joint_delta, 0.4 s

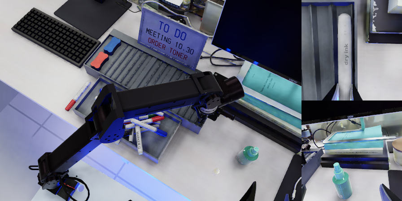R joints 12 1 1 -2 1 10, 241 -256 165, 98 19 -8, 18 -97 -17, 88. L joints -42 135 126 -63 -14 -36, 422 -20 73, 32 -3 -95, -6 -100 1, 14. Camera 25 -26 867, 38 21 -90, 48 -88 0

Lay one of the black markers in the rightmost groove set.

L499500500504489498515
